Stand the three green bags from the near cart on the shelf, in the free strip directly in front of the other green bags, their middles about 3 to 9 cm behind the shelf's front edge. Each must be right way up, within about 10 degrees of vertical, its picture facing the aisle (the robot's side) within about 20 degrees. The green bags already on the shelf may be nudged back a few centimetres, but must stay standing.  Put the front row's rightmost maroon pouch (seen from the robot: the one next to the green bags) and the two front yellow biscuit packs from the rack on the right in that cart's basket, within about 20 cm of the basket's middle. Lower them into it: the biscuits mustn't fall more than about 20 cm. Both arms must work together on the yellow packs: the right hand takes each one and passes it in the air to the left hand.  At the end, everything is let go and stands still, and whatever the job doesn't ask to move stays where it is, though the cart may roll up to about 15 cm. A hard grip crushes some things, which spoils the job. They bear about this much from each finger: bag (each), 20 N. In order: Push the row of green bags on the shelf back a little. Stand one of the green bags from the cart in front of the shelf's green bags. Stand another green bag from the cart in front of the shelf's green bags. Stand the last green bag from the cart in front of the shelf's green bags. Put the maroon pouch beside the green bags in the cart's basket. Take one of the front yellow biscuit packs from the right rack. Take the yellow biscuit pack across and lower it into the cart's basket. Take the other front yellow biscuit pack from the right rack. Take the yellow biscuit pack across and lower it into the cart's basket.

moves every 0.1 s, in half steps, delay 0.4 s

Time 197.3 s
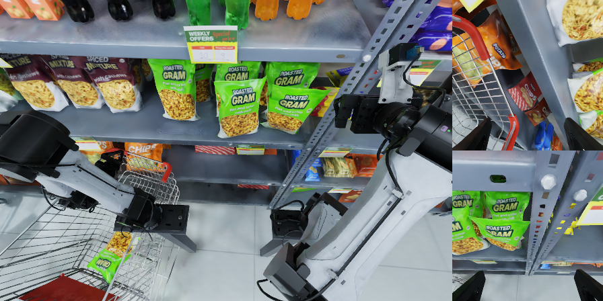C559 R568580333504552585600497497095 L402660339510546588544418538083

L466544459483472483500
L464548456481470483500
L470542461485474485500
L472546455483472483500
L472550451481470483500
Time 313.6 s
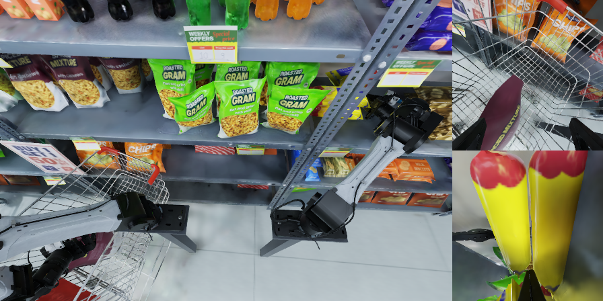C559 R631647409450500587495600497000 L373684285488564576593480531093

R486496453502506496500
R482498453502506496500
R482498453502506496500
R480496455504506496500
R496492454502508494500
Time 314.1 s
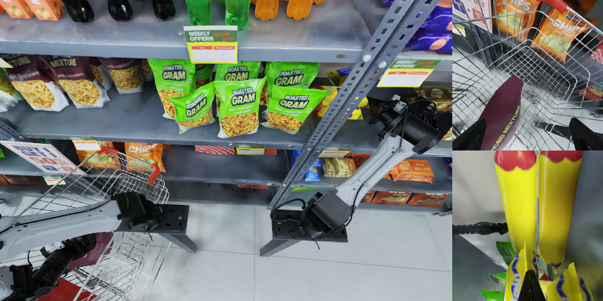C559 R630644400454501589497600497000 L373684285488564576593480531093

R512490453498508492500
R511488441496510492517
R507490432494510494517
R487500427492508498533
R477510435490504502522
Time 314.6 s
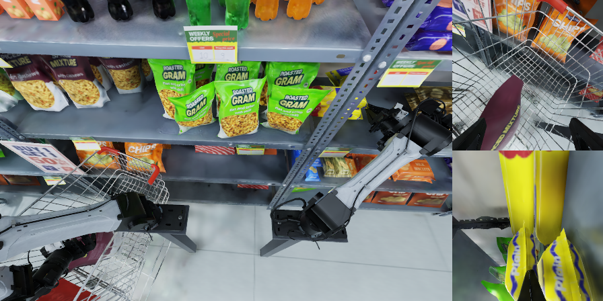C559 R628644391459502591497600497000 L373684285488564576593480531093

R472514445492502502512
R476514465494500502500
R477514469494500504522
R479512471494500504522
R479510469496500504511
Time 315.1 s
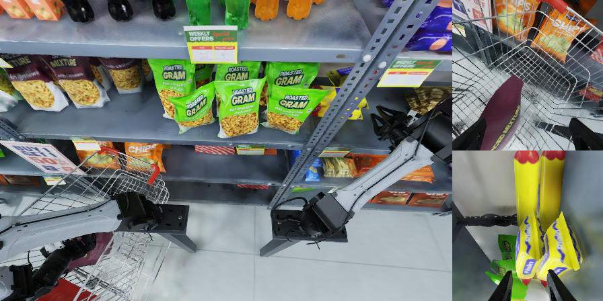C559 R630640380465506594502600495038 L373684285488564576593480531093

R483506471
R483508475496500504500
R481510477496500506500
R481508475496500506500
R481508477496500506500
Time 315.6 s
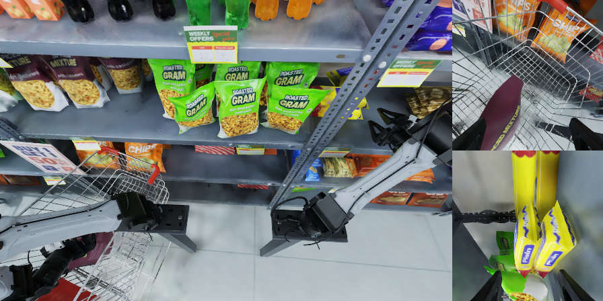C559 R627640374467508594503600492060 L373684285488564576593480531093

R485508483496498506500
R485508489498498506500
R488508491498498506500
R488508493498498506500
R488508493498498506500
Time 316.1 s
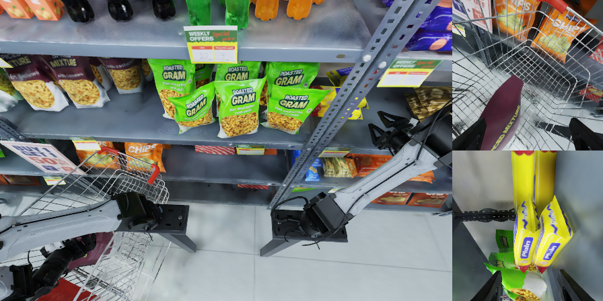C559 R626640371468509594504600491060 L373684285488564576593480531093

R488508493498498506500
R490506492
R494502494
R498500496
hold
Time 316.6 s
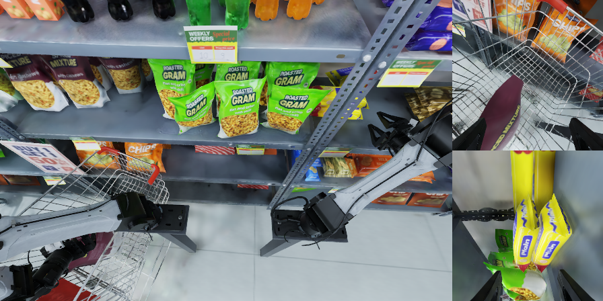C559 R626640370468510594503600491060 L373684285488564576593480531093

hold
hold
hold
R515502527504498500494
R528504553506496502494
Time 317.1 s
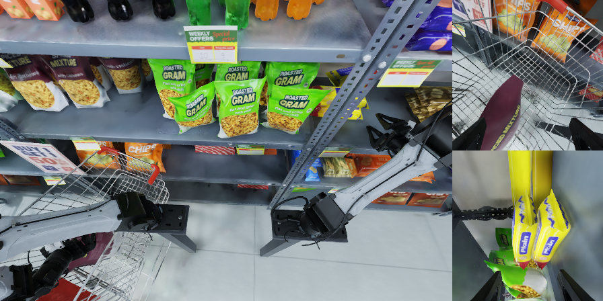C559 R625641369467510594501600490060 L373684285488564576593480531093

R541506566508496502488
R540516580508494506488
R536518584506494508488
R534516581506494506488
R528512583504492506488
R522514587504490506488
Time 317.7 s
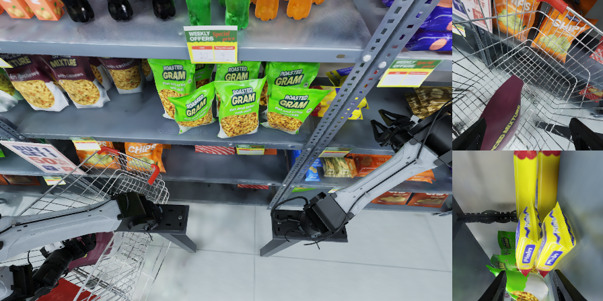C559 R629640375466507594502600494047 L373684285488564576593480531093

R513520575502492508488
R503528578500490510488
R500532582498486510488
R501528576498488508490
R493528576498488508493
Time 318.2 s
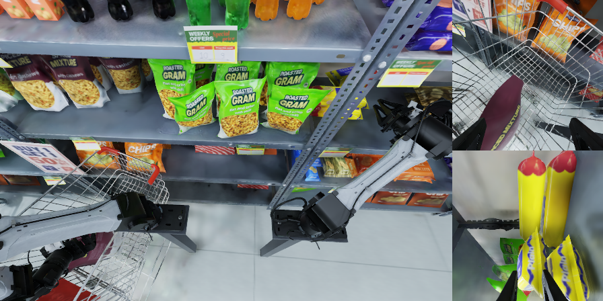C559 R635639389459502591502600499027 L373684285488564576593480531093

R485534573495486512495
R479538575495486512500
R469542575491486514500
R463542558491490514500
R464538542491494512500
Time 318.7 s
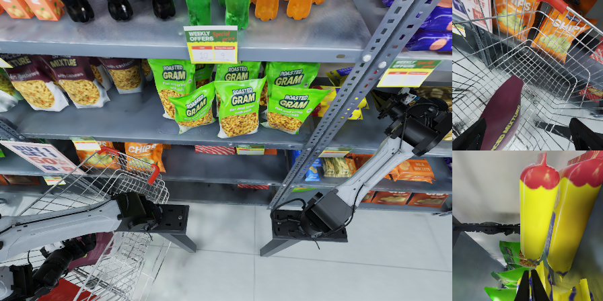C559 R635639405450499586504600503002 L373684285488564576593480531093

R471538523490500510500
R480538511492504508500
R488536499494504508500
R492522490496504504500
R497506484500506500500
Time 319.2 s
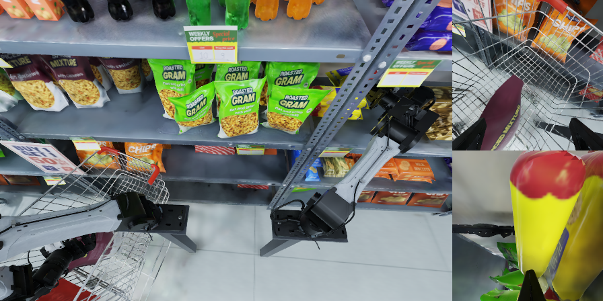C559 R629640416441499581501600503000 L373684285488564576593480531093

R501500474502508500500
R501490470506508496500
R501484468508508494500
R498484464506508494500
R496482464506508494500
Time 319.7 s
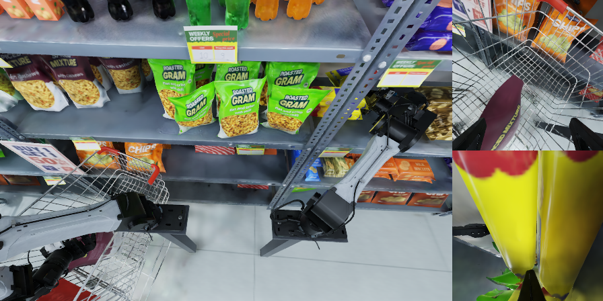C559 R626646413442500581495600497000 L373684285488564576593480531093

R490482462504506492500
R488484460506508492500
R482486463506506492500
R486490463506508492500
R484490463506508490500
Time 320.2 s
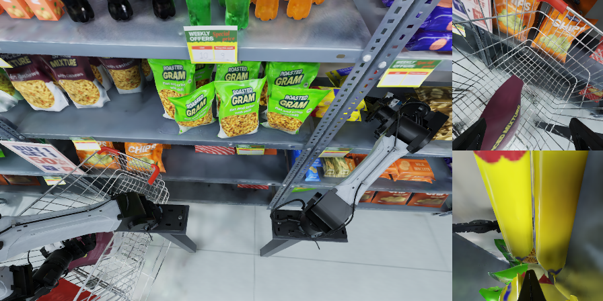C559 R627646405447500585494600496000 L373684285488564576593480531093

R480490463506508492500
R498490464504510490500
R519488467504512490500
R535488466502512490500
R544490464498514492500
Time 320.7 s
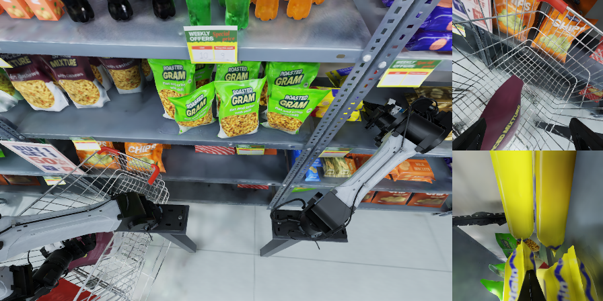C559 R624645395451501587495600496000 L373684285488564576593480531093

R532494449496516494519
R513496437494514494519
R495498436494512496532
R489500442494510494521
R488502452496508494511
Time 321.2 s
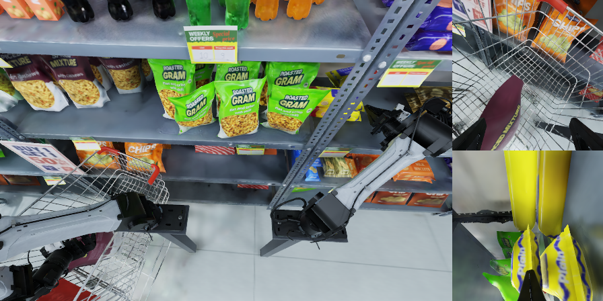C559 R627643388455502589498600497000 L373684285488564576593480531093

R491506470496504496500
R493506476498504498521
R493506478498502498521
R493506476498504500511
R497500480
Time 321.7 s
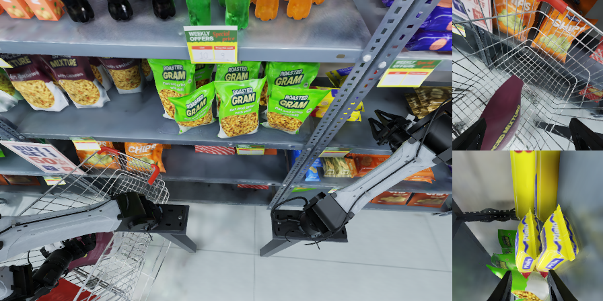C559 R627640375463507593500600493039 L373684285488564576593480531093

R497500482498502498500
R495500484
R495500484498502498500
R493502484
R495504488
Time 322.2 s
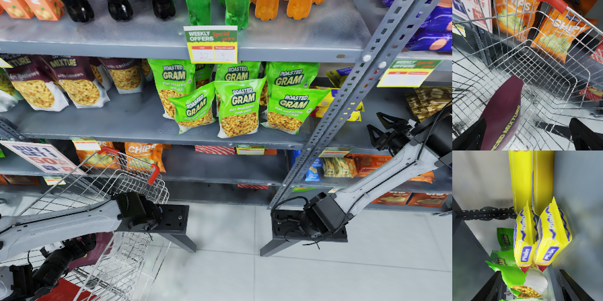C559 R626641370466508594500600492059 L373684285488564576593480531093

R498504494
hold
hold
hold
hold
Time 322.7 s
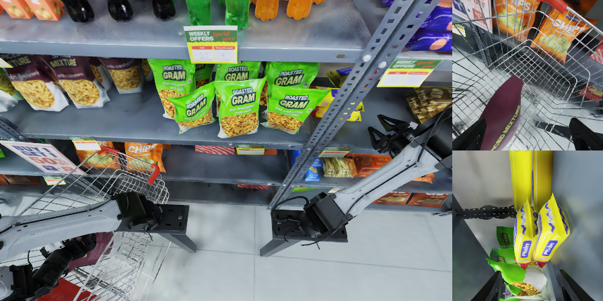C559 R625640367467509594501600491059 L373684285488564576593480531093

R501494516505496486507
R499488532513492471507
R502482546518488459511
R505478558522486449507
R507482560524486445510
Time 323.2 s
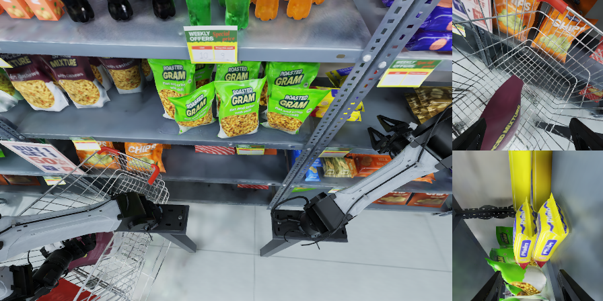C559 R625641367467509594502600491061 L373684285488564576593480531093

R507492558522486447507
R506502554520488449510
R505508556520488451507
R501516556518488455511
R499520560518488455508
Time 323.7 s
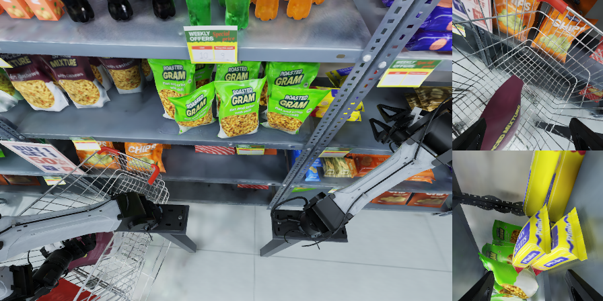C559 R625635374462508592523597501075 L373684285488564576593480531093

R495526568518488457506
R491530574518488457500
R488538579516490463500
R486544581517492467500
R485544575513494473500
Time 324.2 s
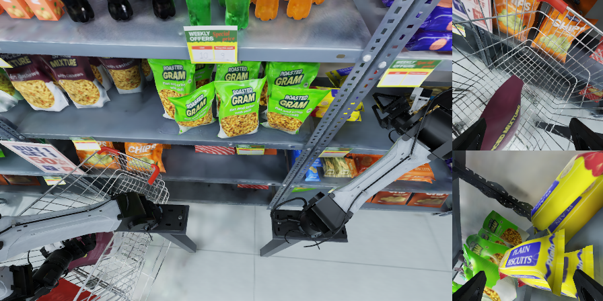C559 R625631384455507589555581521093 L373684285488564576593480531094

R487542571513496475500
R489532559509498482500
R488526549505498488500
R488526535502500492500
R489526527
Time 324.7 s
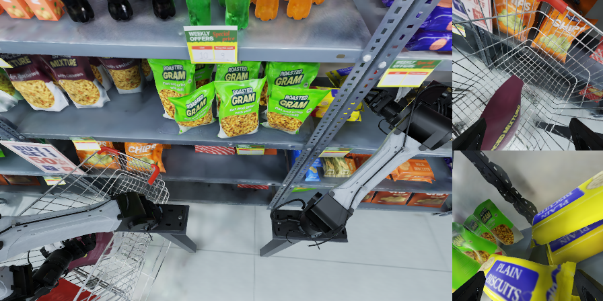C559 R621633396448507585566566536094 L373684285488564576593480531093

R489530517
R490530510496506500500
R490530498496506500500
R492526490496506500500
R495516486
